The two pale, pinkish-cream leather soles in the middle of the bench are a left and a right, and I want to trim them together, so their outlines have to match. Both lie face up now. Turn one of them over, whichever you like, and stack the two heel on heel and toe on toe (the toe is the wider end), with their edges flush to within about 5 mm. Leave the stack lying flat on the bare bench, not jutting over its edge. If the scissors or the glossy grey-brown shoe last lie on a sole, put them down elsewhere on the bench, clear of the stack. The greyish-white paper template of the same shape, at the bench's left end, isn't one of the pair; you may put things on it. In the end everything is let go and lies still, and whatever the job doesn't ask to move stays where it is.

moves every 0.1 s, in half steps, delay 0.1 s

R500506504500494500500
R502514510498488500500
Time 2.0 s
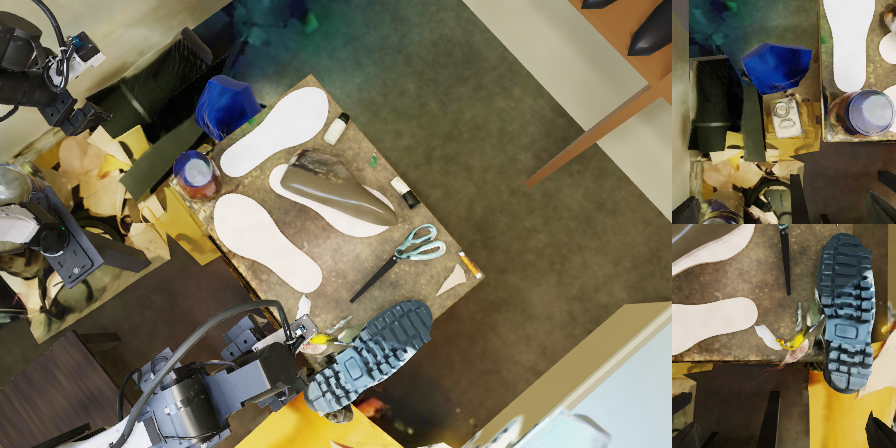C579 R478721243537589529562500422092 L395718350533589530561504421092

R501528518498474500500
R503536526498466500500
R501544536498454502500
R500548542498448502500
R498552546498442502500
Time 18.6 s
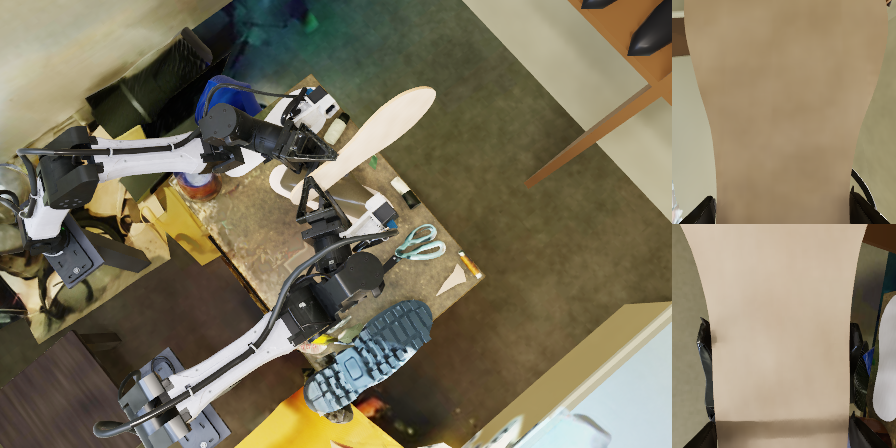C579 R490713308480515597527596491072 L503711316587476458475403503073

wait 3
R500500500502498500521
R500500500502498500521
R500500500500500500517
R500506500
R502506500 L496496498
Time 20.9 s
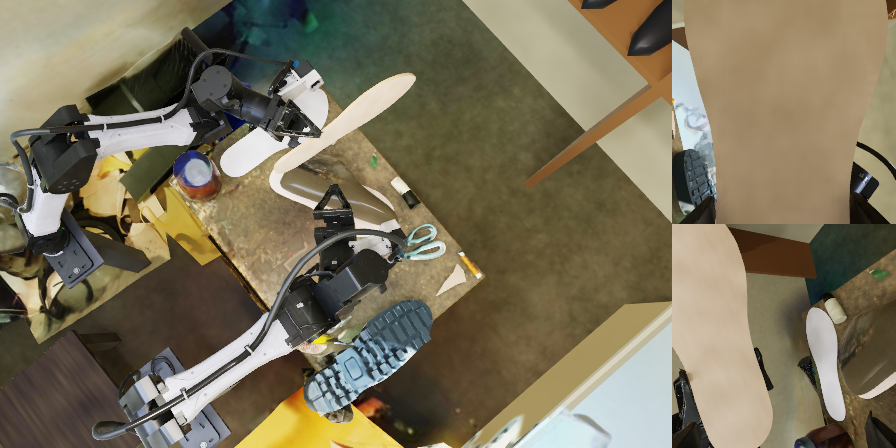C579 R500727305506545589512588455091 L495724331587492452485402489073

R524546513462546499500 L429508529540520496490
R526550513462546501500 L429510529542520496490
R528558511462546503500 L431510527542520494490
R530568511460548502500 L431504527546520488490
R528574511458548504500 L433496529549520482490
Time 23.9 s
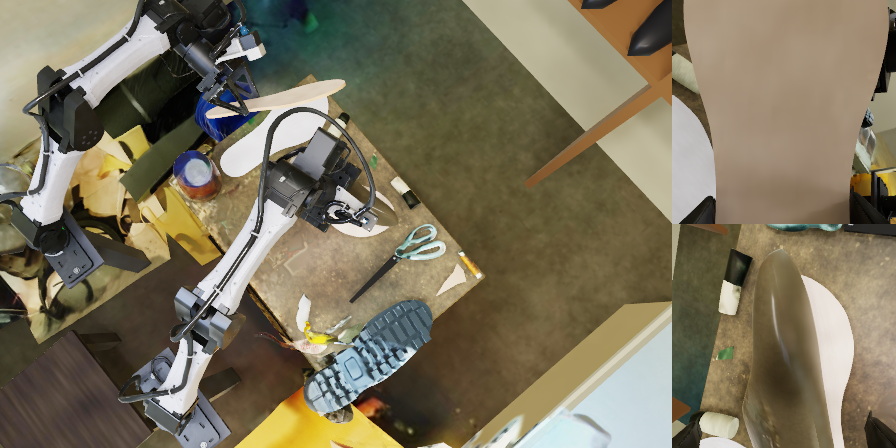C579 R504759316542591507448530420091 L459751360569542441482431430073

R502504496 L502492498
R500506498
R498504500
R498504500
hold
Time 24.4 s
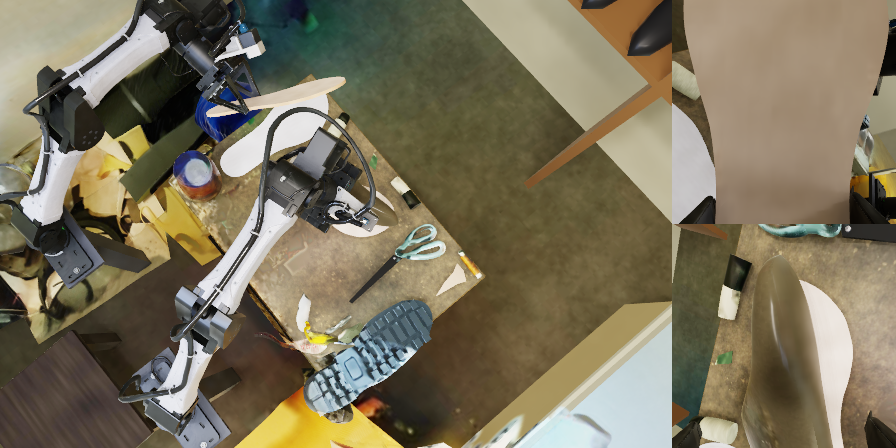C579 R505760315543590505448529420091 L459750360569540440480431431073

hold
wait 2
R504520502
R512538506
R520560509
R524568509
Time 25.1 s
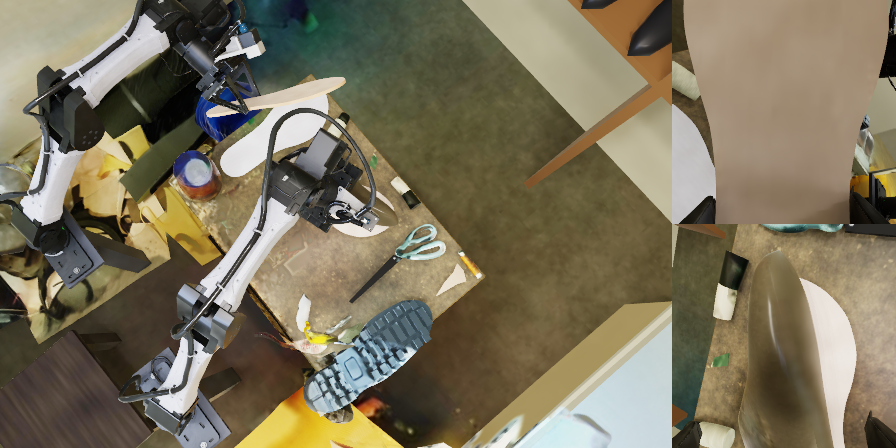C579 R506763316543590505448530420091 L459750360569540440480431431073

R524572505
R516552499
R518540499
R520532499
R522534499
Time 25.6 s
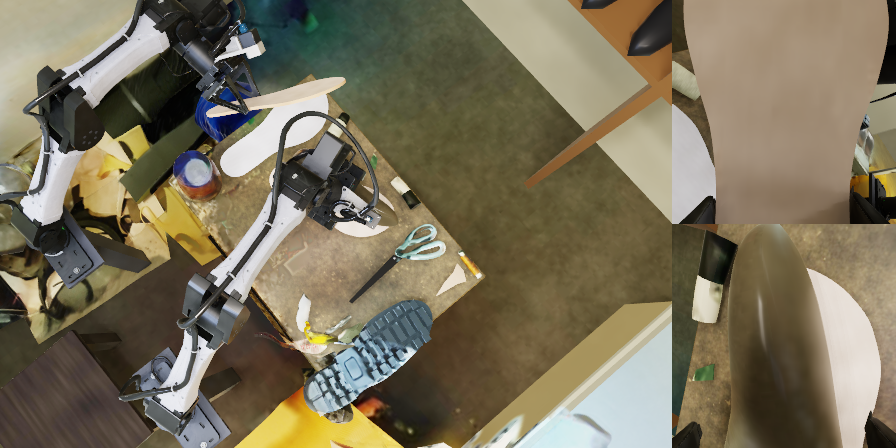C579 R508774319543590505448529420091 L459750360569540440480431431073

R518530495
R516528495
R516522497
R516522497
R516524495
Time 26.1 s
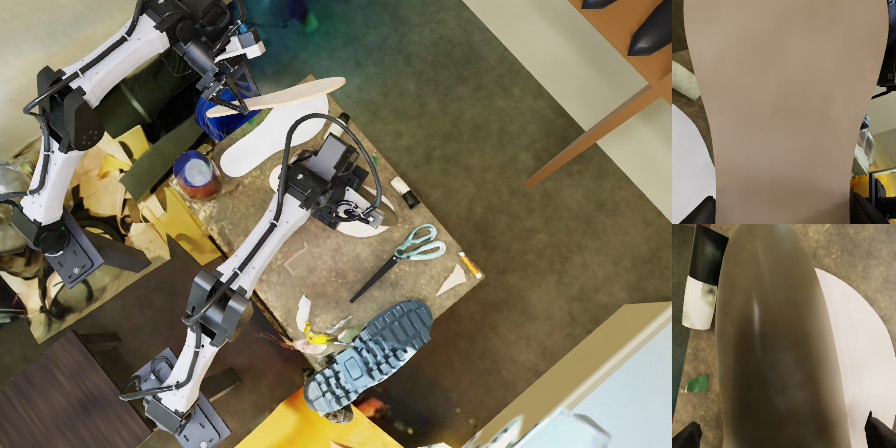C579 R509779320543590505448529420091 L459750360569540440480431431073

R514520493
R514520493
R516520495
R514518495
R512514492
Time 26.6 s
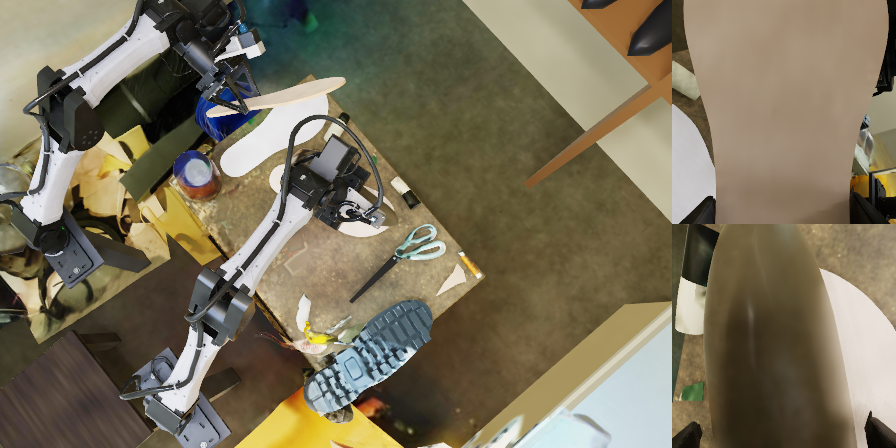C579 R510782320543590505448529420091 L459750360569540440480431431073

R510510494
R510506494
R510506494
R510506494
R508506494
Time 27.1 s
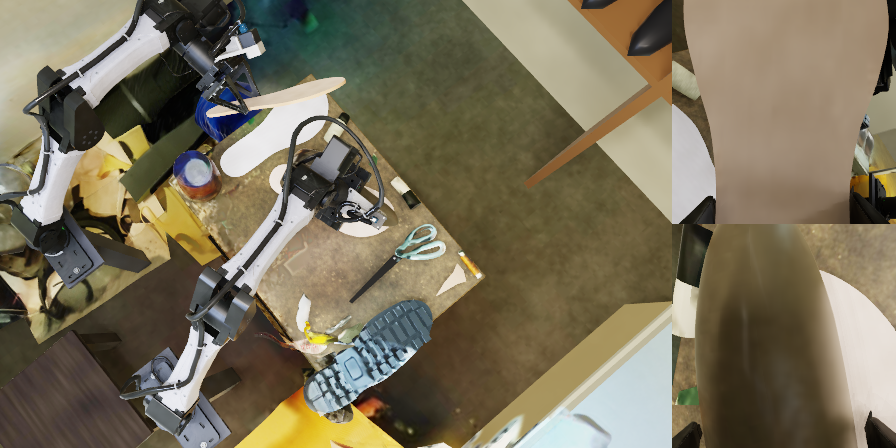C579 R511783320543590505448529420091 L459750360569540440480431431073

R504506496
hold
hold
hold
hold
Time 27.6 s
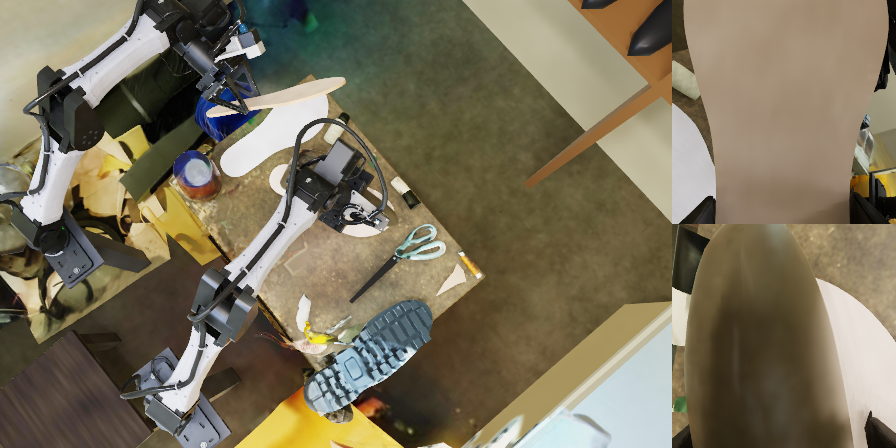C579 R512783319542590505448529419091 L459750360569540440480431431073

hold
R500500500500502500460
R500498500500502500460
R498498500500502500460
R500498500500502500460
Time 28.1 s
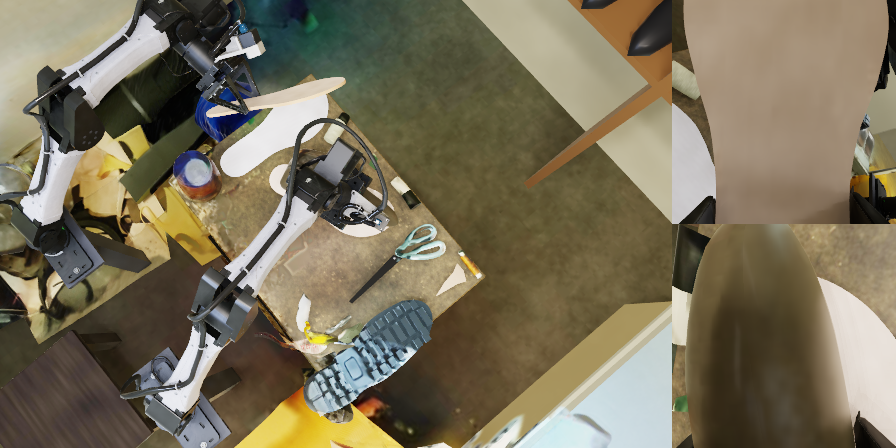C579 R512783319542590505448529419078 L459750360569540440480431431073

R500500500500502500460
R498490500
R498484500
R500472502
R498460500
R496448498
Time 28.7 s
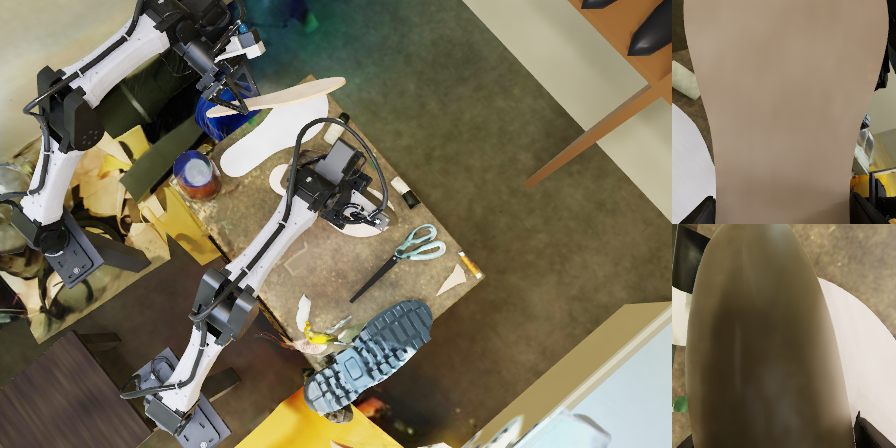C579 R512783319542591504448528419078 L459750360569540440480431431073

R498434500504500496490
R498416500508500494490
R500400502512500490490
R488380494514500489490
R477358481517498487490
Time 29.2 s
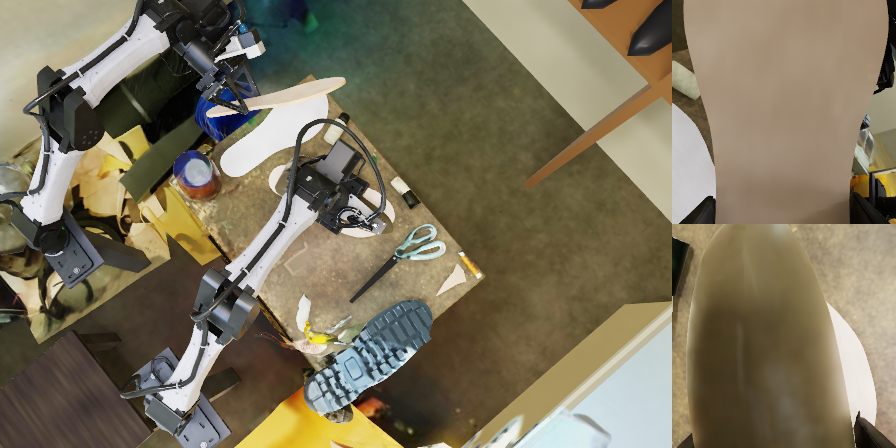C579 R509784315537593498445520419078 L459750360569540440480431431073

R481358481517498487490
R488360494519498483490
R496366508525498481490
R494376506523498481490
R494378506523498481490
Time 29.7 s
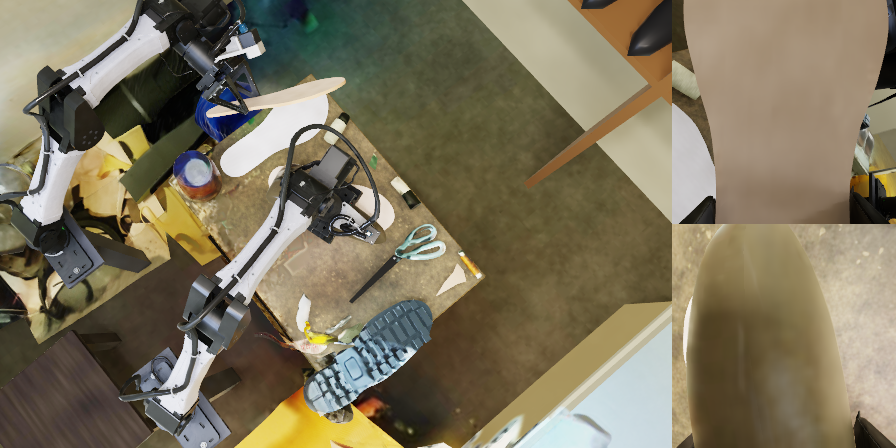C579 R505780309534594495445516418078 L459750360569540440480431431073

R494376508523498481490
R496376512523498481490
R499378518525498481490
R501382518523498481490
R503386518523498481490
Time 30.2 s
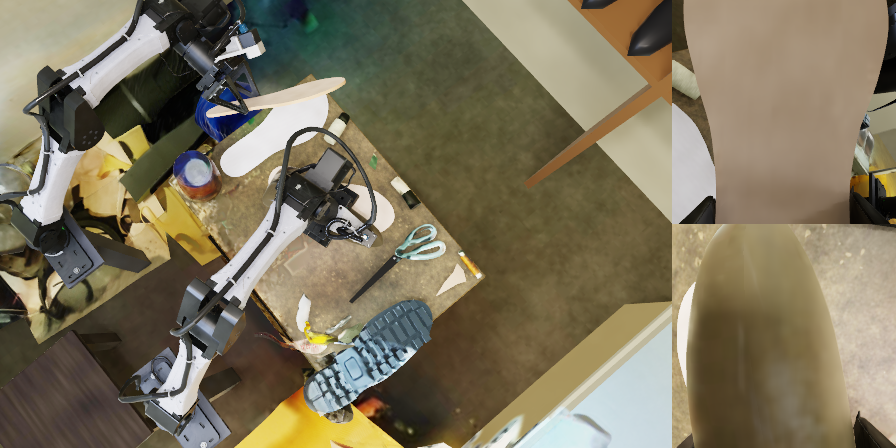C579 R503779308534594495445516418078 L459750360569540440481431431073

R503386518523498481490
R503386518523498481490
R503392516521500483490
R504408510519500485490
R506430506514502489490
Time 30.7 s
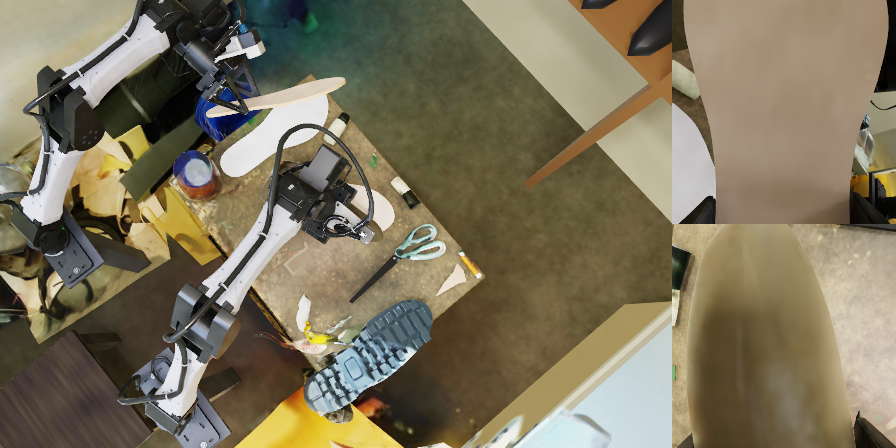C579 R503773309537593499446521418078 L459750360569540440481431431073

R506454502508502492490
R504480498
R504496500
hold
hold
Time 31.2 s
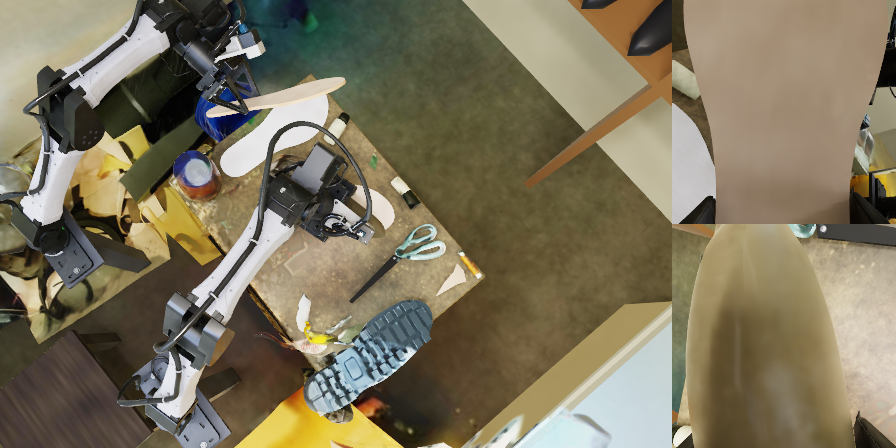C579 R503764310542591504448528419078 L459750360569540440481431431073

hold
hold
hold
R500506500
R500506500
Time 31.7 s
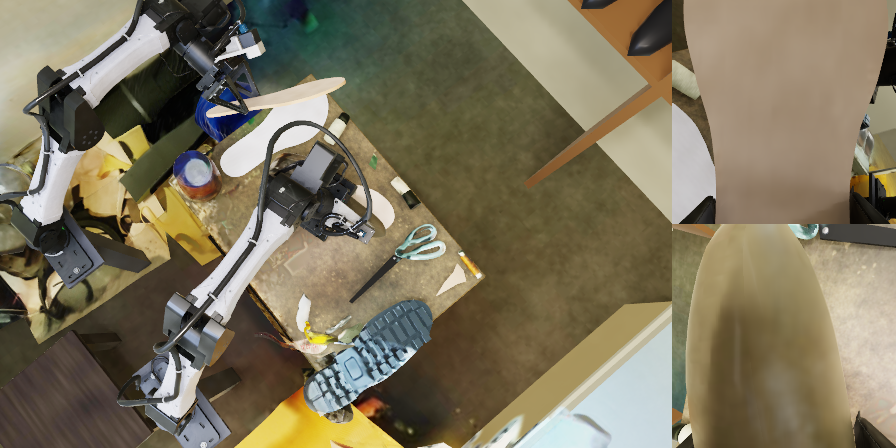C579 R503763310542590505448529420078 L459750360569540440481431431073

R500506500
R494504492
R487504485500502500490
R471504473500504502490
R458498458498508500490
R444492448500510498490
R434490445502510496490
R446494454502508498490
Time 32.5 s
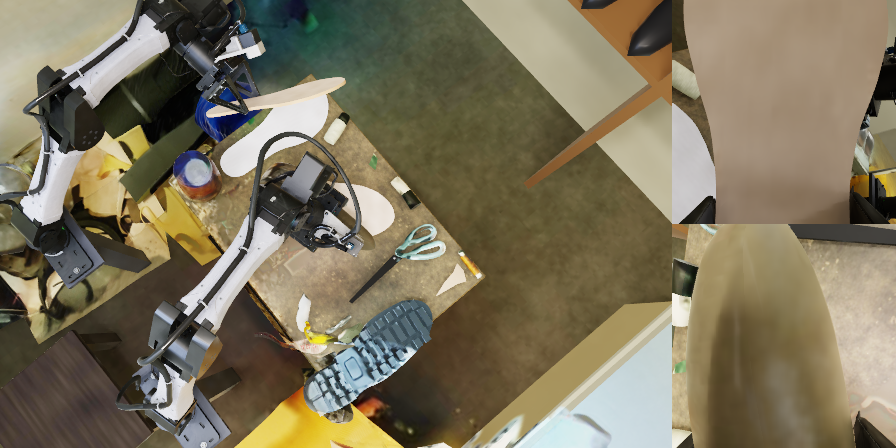C579 R497765304542591502444527422078 L459750360569540440481431431073

R446510450502510500490
R448524446500512498490
R452528448496510500490
R450538450496510500490
R452544452500512498490
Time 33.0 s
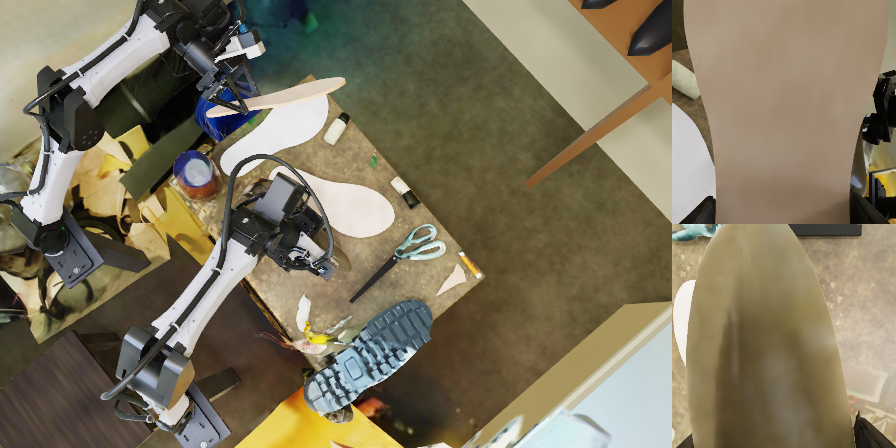C579 R488767295542591500439528426078 L459750360569540440481431431073

R458542452498512500490
R464546457496510500490
R473546467498510498490
R475542469498508500490
R477542473496506500490
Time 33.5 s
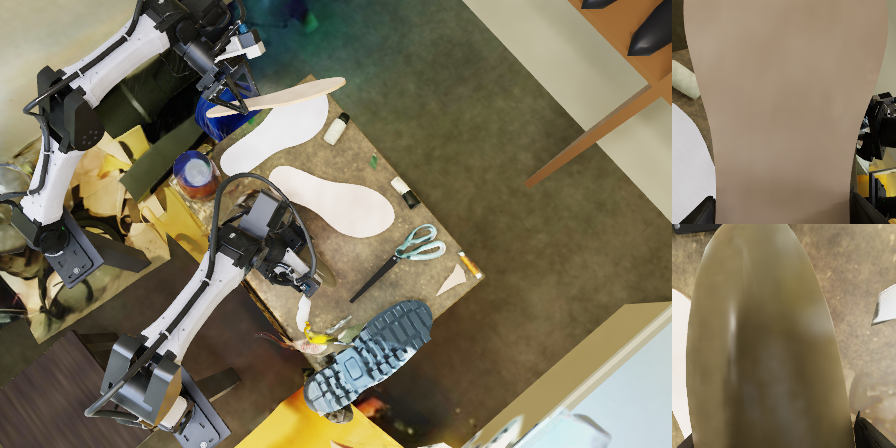C579 R482773289543590499435530430078 L459750360569540440481431431073

R483538477
R485536479
R487528479
R487524481
R489524484
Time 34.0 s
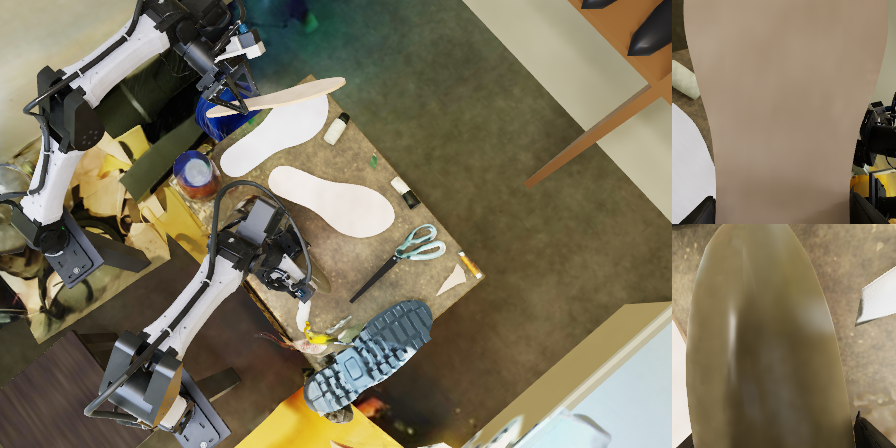C579 R480779287543590497433529432078 L459750360569540440481431431073

R489528484
R489528484
R489528484494498500490
R489530484494498502490
R489528482492498502490
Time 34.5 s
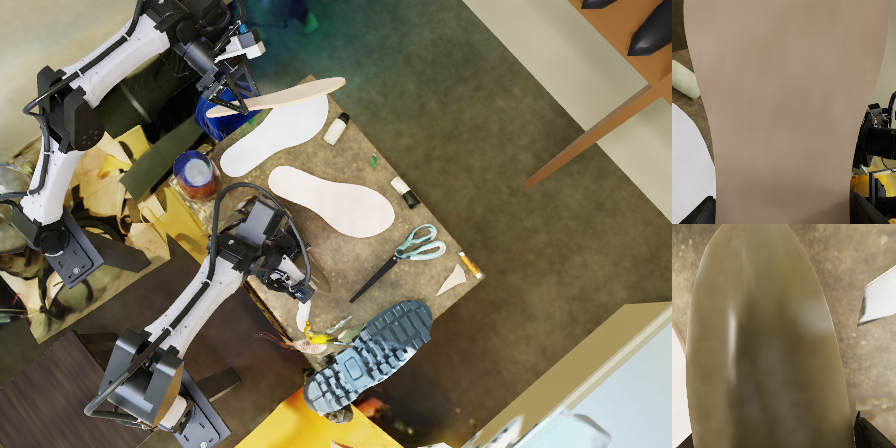C579 R480781287543590499433531432078 L459750360569540440481431431073

R489526482492498502490
R489524484492498502490
R489524484492498502490
R489526484492498502490
R489524484492498502490
R491520486494498502490
R494514492
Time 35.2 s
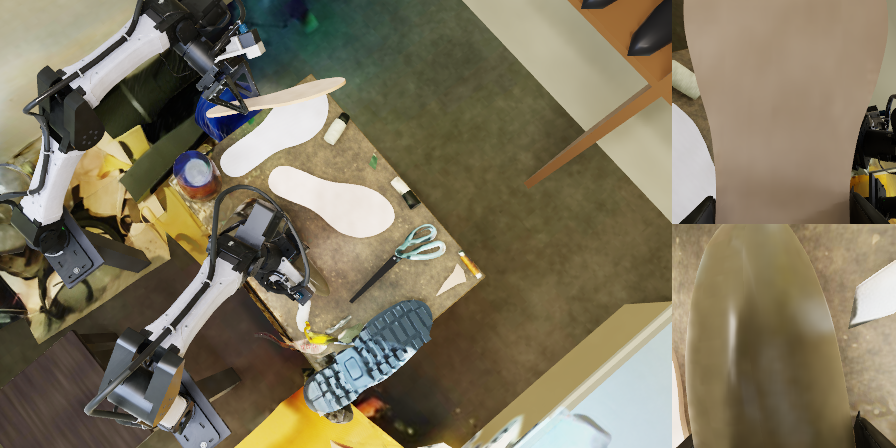C579 R479783285543590497433529431078 L459750360569540440481431431073

R498508496
R500504498
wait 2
R500504498
R500506498
R500508498
R500508500
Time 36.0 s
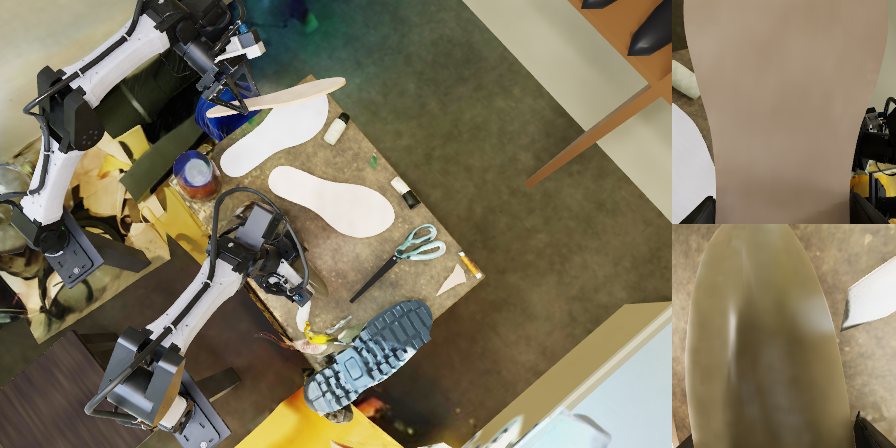C579 R478784285543590497434529431078 L459750360569540440481431431073

R500506500 L506504494504500500490
R500506498 L510508488508502500490
R500506498498500500515 L519510475516504505490
R500506498498500500515 L529502461526508505490
R500506498498500500512 L536496447534510505490
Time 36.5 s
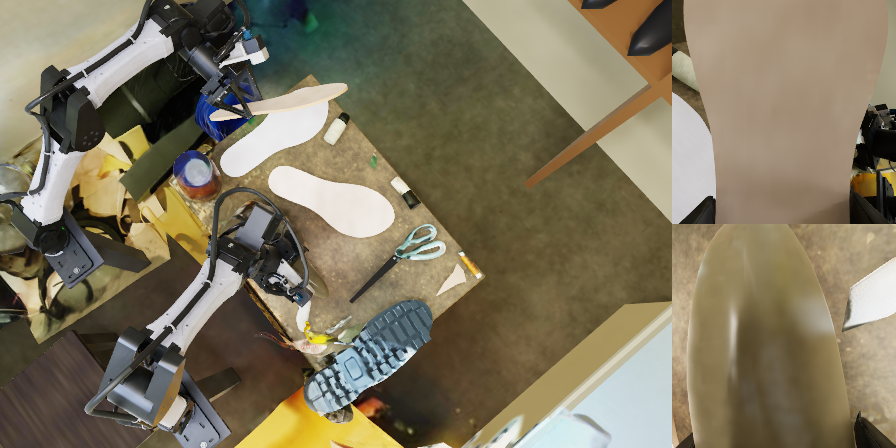C579 R479784285543590497434530431085 L461756359567544440482432429073

R496508496 L538486443540510504490
R490496496 L538478445544508504490
R486482495 L538478449544508504490
R484454499 L538484453544506506490
R484426503 L538488455544506506490
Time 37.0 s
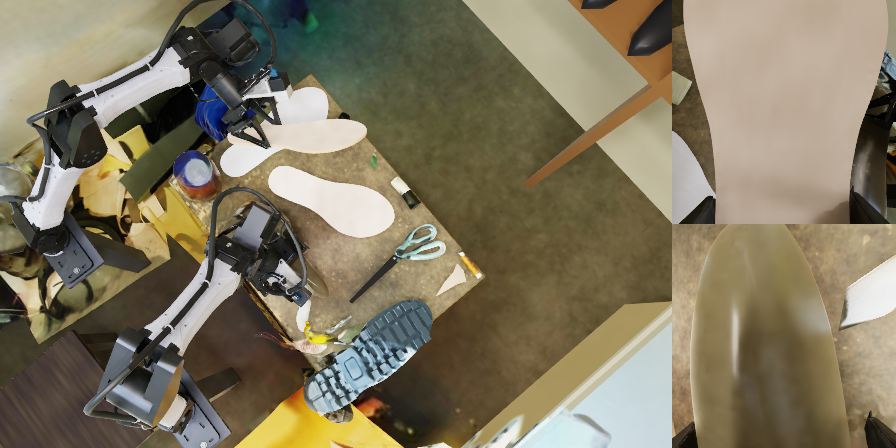C579 R477783284543590496434528430091 L470762346559559445476448418073

R492408510508498500500 L535488461544506504490
R498404510512496500500 L535484465542506502490
R500424506510494500500 L529474477536502499490
R508438504514482505500 L533474477538502497490
R514444503518470511500 L541476476542504496490
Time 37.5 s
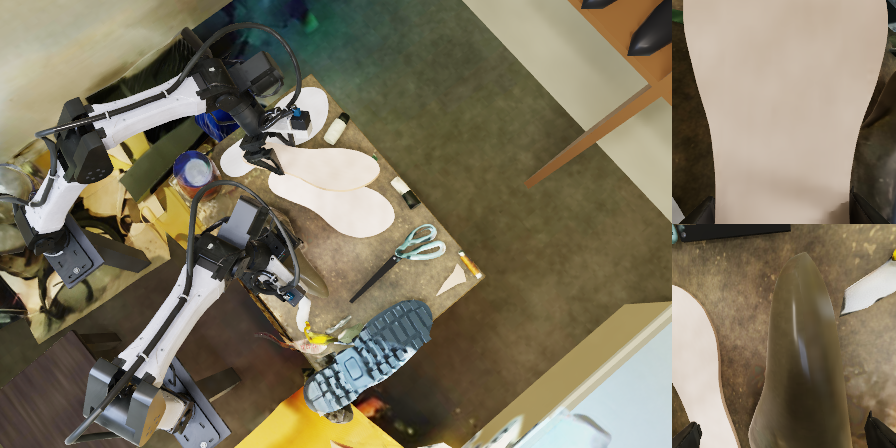C579 R476766285545589501437533430091 L476768335550573454472463411073

R526446501520462513500 L545482468546506496490
R536446505522456513500 L549484466548508496490
R544454512524450513500 L549494474548508496490
R545462516526446513500 L549506484548508496490
R547468516526444513500 L538522497544506498490
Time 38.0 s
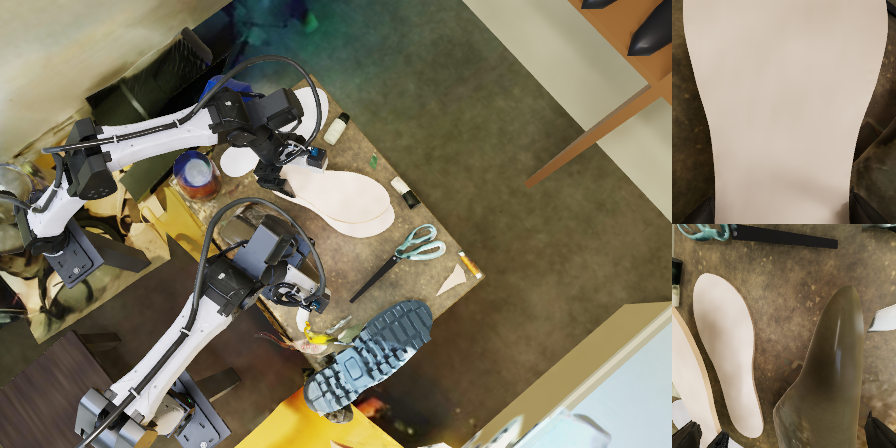C579 R484755283540590520449540424091 L482771325545584469465484408073

R545468520528444513500 L528530507540504500490
R547472522530442513500 L519514517528502497490
R545486524525444515500 L513502519520500497490
R525502521519454515500 L509498516512498496490
R515498523520458513500 L510496512510498496490
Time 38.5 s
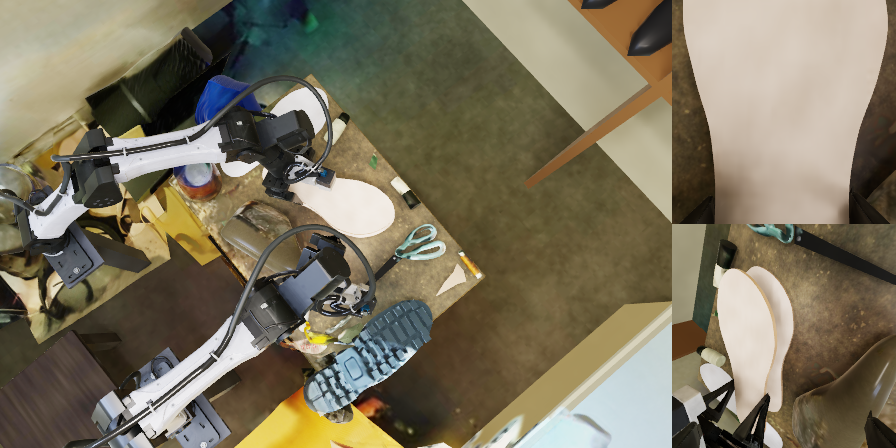C579 R496746283530586541466550420091 L485776323543588480461498408073

R513492519518464513500 L510496510508498496490
R519488515518468511500 L508496508506498498490
R517494515518472511500 L506496506
R509500514514478511500 L506494502
R508502512514480511500 L508492502
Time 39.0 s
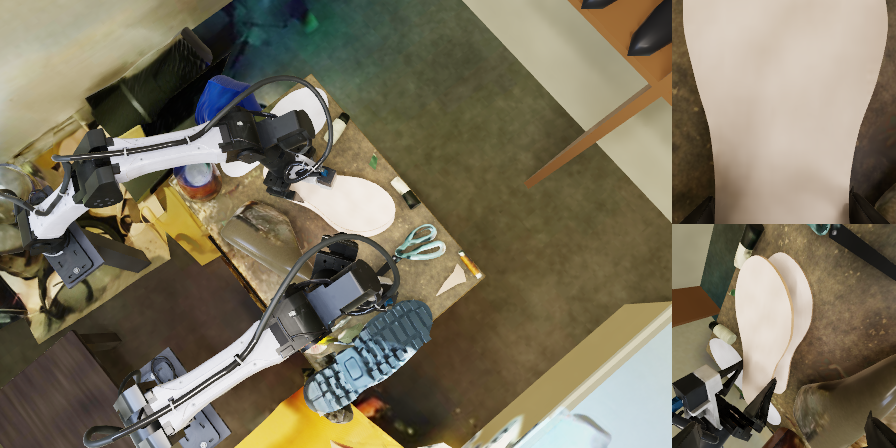C579 R500743284519583552478555420091 L486776325543589483462501407073

R508500510512482510500 L508488500
R510500508512484510500 L508488498
R512500508512484508500 L504492498
R510500508512484510500 L500496498
R508504508510486510500
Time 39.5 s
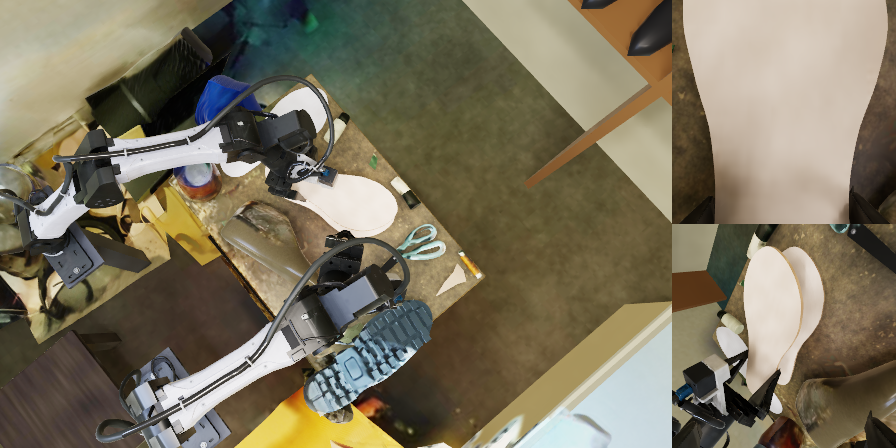C579 R502740284514581557484558420091 L487775325544589484462502407073

R506508508510490508500
R502512508508492508500
R502514506508494510500
R502514506506496510500
R502514506506496510500
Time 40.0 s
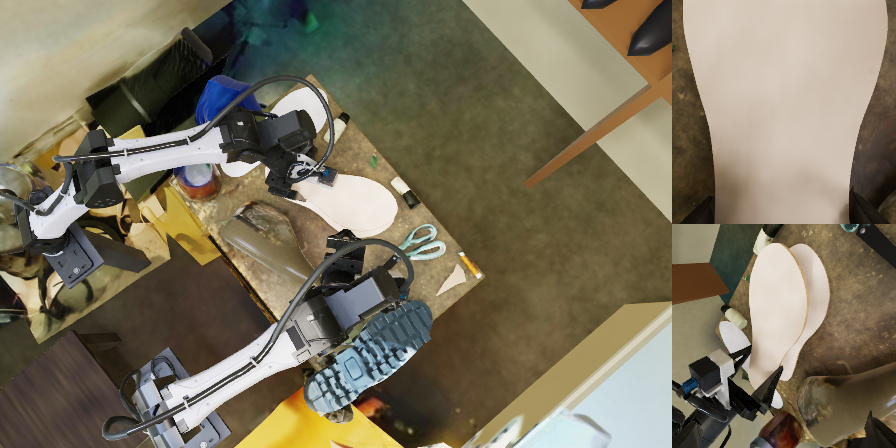C579 R503739284511580559487560421091 L487775325544589484462502407073

R502512506506496508500
R500506504504498504500
hold
hold
hold
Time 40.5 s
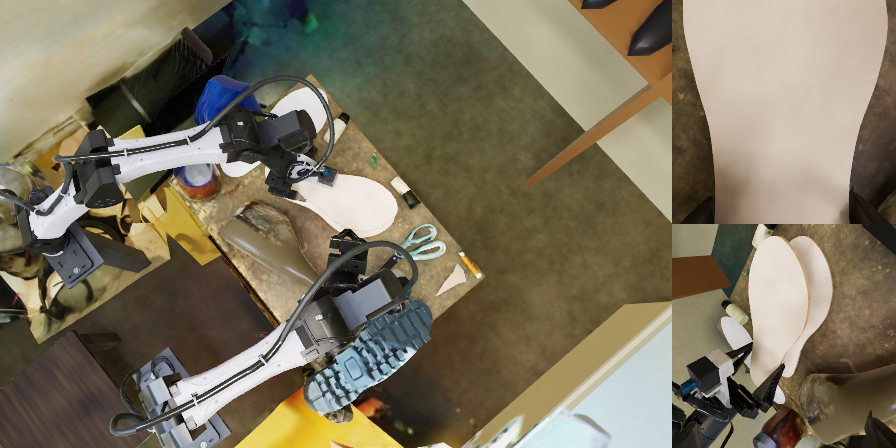C579 R503740285507579561486561422091 L487775325544589484462502407073

hold
hold
L500516498500500498490
L500530496
L496532494502500500490
L492528492
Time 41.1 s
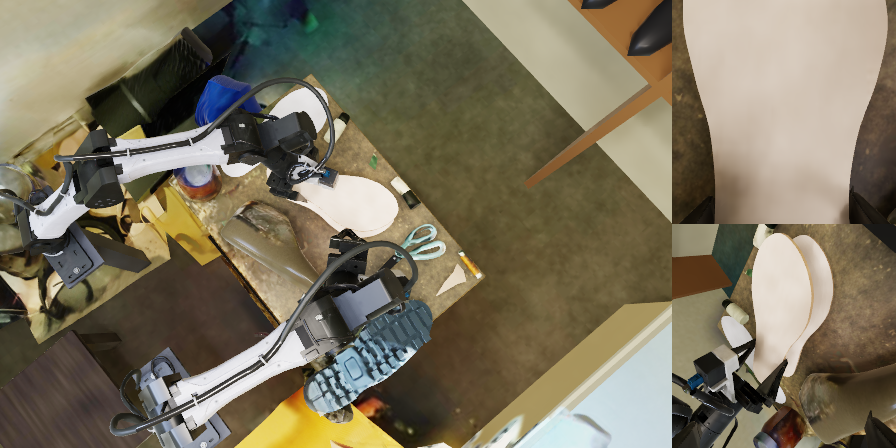C579 R503740285507579561486561422091 L487778325544588484462503407073

L496524492
L496522494502498498490
L496516496
L496512498
hold
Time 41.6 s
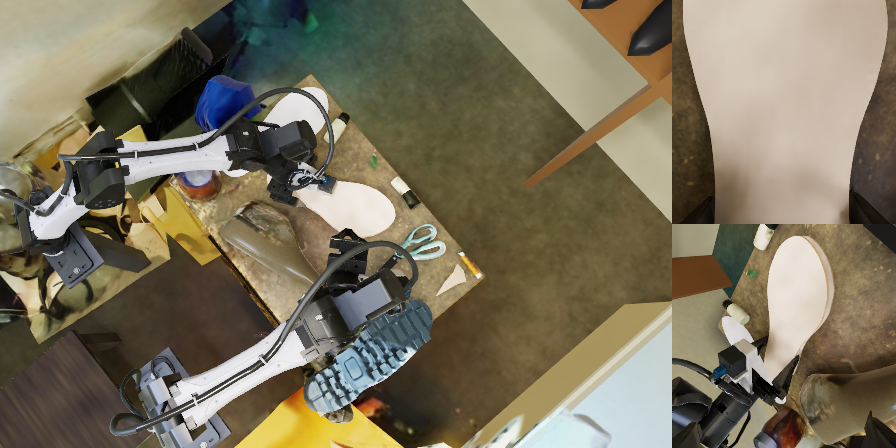C579 R503740285507579561486562423091 L487785324544588484462502408073

L498502500
L498506500
L496508500
L496504500
hold
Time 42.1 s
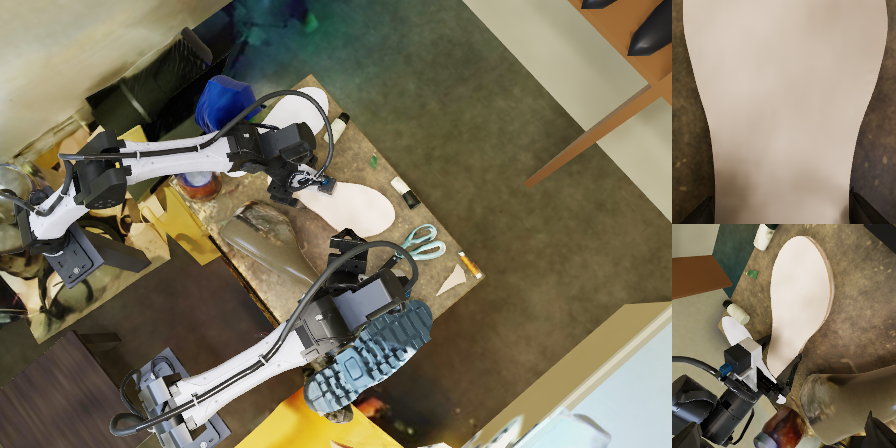C579 R503740285507579561486562423091 L487787324545588484462503408073

L498496500
L498496500
L498496500
L498494500
L498494500
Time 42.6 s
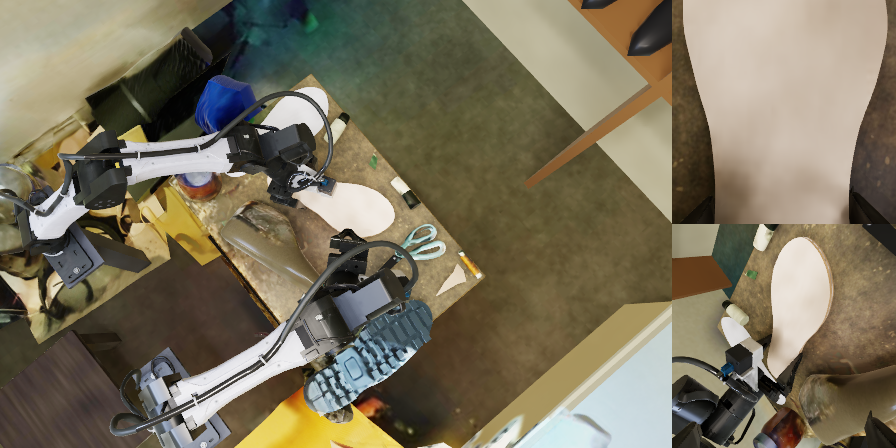C579 R503740285507579561486561422091 L487788324545588485462503407073

L498494500
L498494500
L498494500
L500494502
L502496502
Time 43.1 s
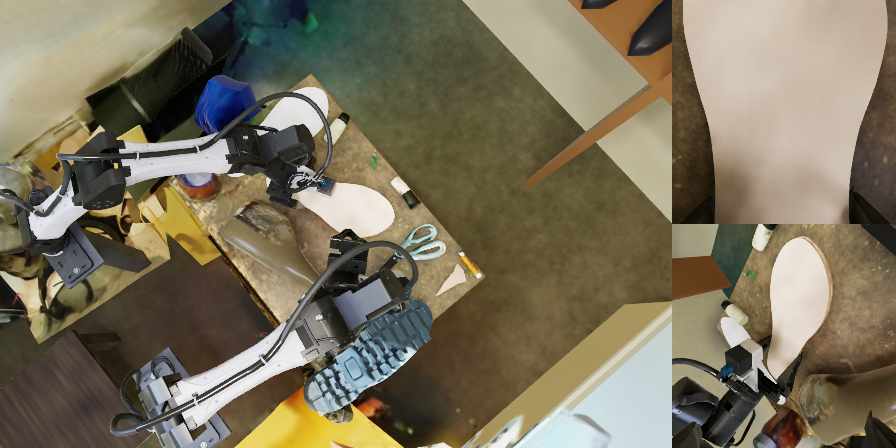C579 R503741285507579561486561422091 L486787324545588485463503407073

L502496502
L502496502
L502496502
L502496502
L502496502
L502496502
L502496500
L502496500
L502496500
L502496500
L502496500
L502496500
L502496500
L504496502502502498490
L506494502
L506496502
L506494502
L506494502
L506494502
L506496502
L504498500
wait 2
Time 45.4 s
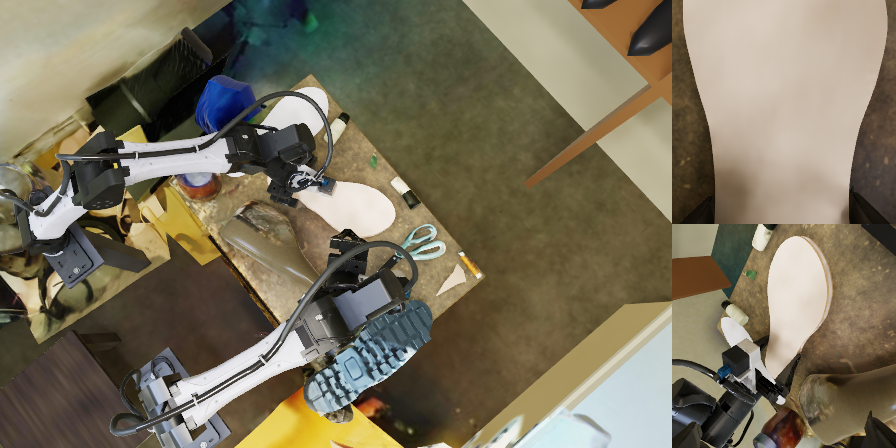C579 R503741285507579561486561422091 L487786324546588486462505407073

hold
L500502500502500500520
L500502500502500500520
L500504500500500500517
hold
hold
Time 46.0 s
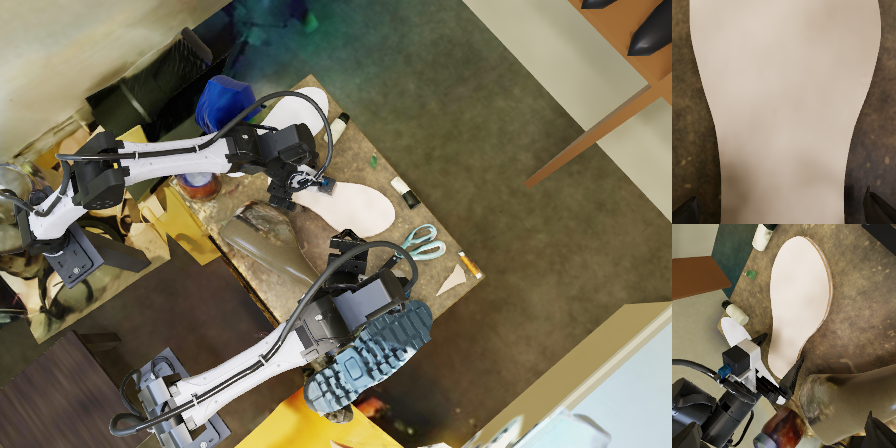C579 R503741285507579561486561422091 L487786324546588486462505408091

hold
L500500500
L500496500
L500488498
L500480500
L496466498
L494452498
L488430498502500492500
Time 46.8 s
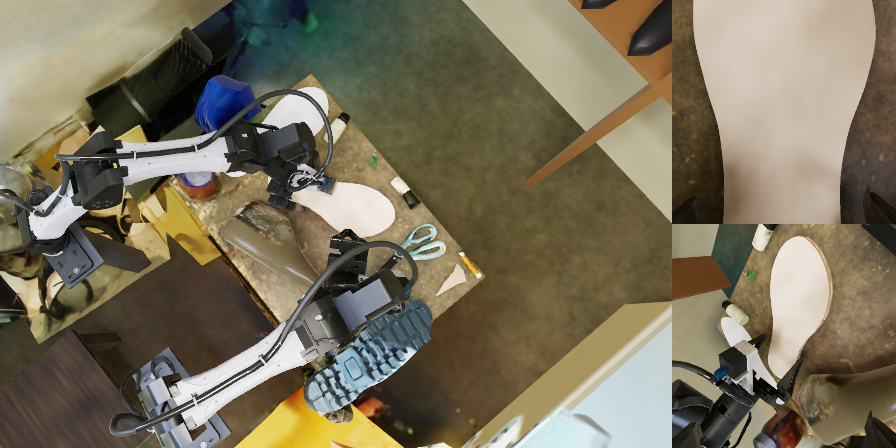C579 R503741285507579561486561422091 L487785324545588486462505408091

L486412497505500484500
L464406493505500482500
L442418488503500484500
L424436487500500488500
L419446485500500488500
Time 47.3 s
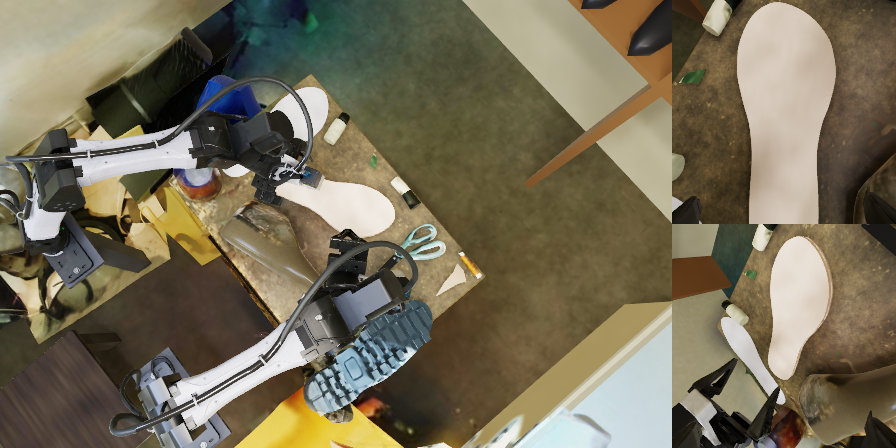C579 R503741285507579561486561422091 L483765323556582489463513408091

L431458485498500490500
L442466490498500494500
L464494497
L476518499496500504500
L484532501494500508500
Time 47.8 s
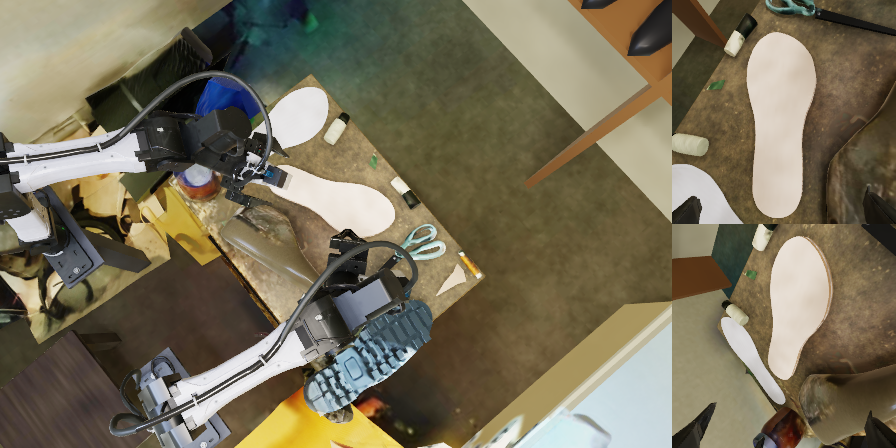C579 R503741285507579561486561422091 L473749320565575492465520409091

L484534501494500508500
L488530504494500506500
L486530503494500508500
L490522504496500506500
L494514502
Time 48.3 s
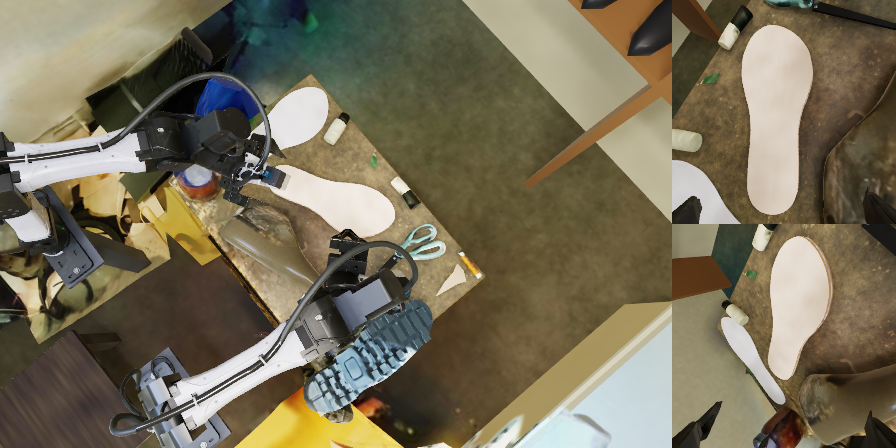C579 R503741285507579561486561422091 L471752320564576490465518408091

L496514500
L498510500
L498508500
L498508500
L500508500
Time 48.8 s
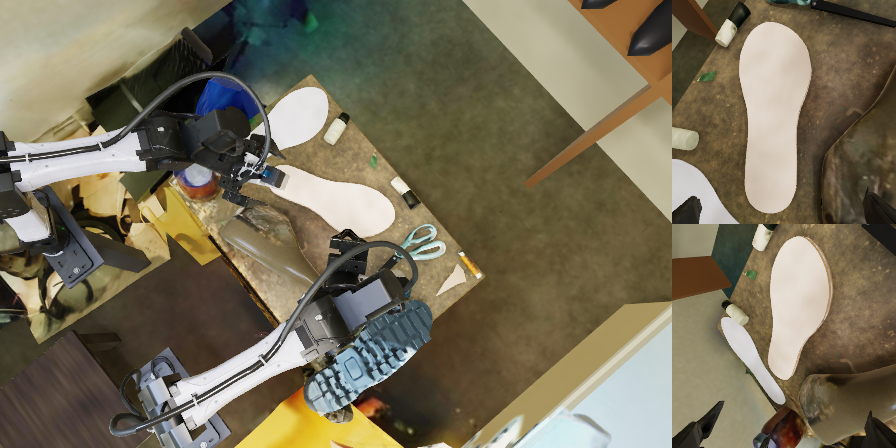C579 R503741285507579561486561422091 L471752320563577490464517408091

L500504500
L500504500
L500504500
L500504500
L500504500
L500504500
L500504500
L500504500
L500504500
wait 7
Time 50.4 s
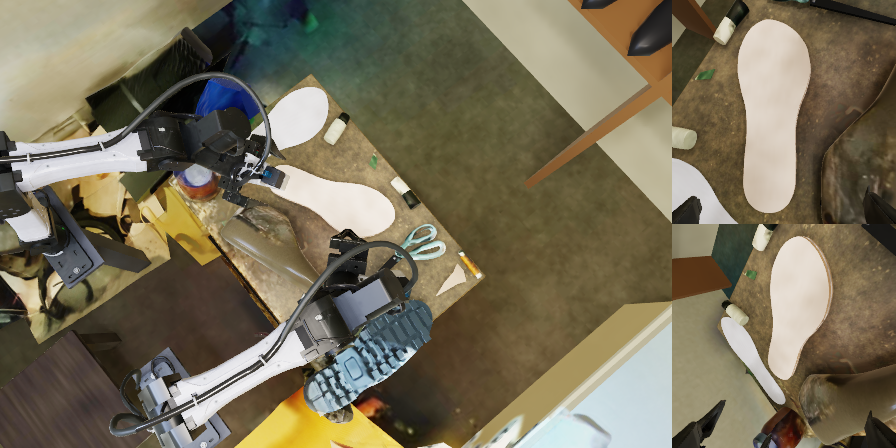C579 R503741285507579561486561422091 L471753320563577490464517408091

hold
hold
hold
hold
hold
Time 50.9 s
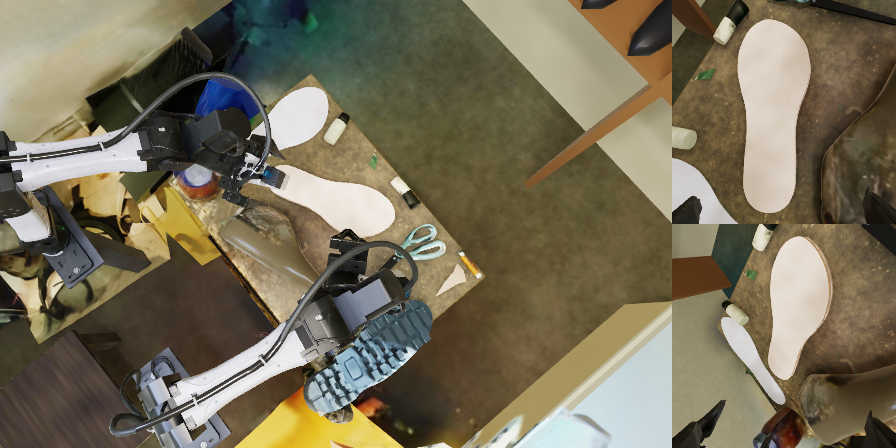C579 R503741285507579561486561422091 L471753320563577489464517408091

hold
